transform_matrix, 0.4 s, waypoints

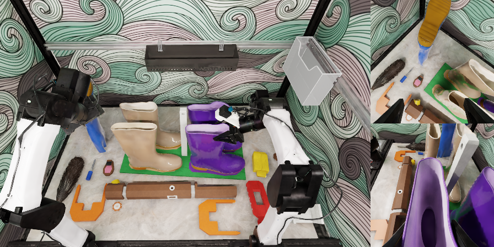R 346 -163 272, 9 86 -50, 100 -6 8, 54. L 333 279 381, 59 25 -76, 57 -80 18, 78. Camera -127 -56 888, 64 1 -77, 0 -100 -1
right matrix: -0.036 0.995 0.091 0.346 0.506 -0.060 0.860 -0.163 0.862 0.077 -0.502 0.272; gripper: 0.054
left matrix: 0.571 0.567 0.594 0.333 0.539 -0.805 0.250 0.279 0.619 0.177 -0.765 0.381; gripper: 0.078

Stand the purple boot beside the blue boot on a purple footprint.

right matrix: -0.032 0.995 0.097 0.348 0.509 -0.067 0.858 -0.166 0.860 0.077 -0.505 0.261; gripper: 0.014
left matrix: 0.571 0.567 0.594 0.333 0.539 -0.804 0.250 0.279 0.619 0.177 -0.765 0.381
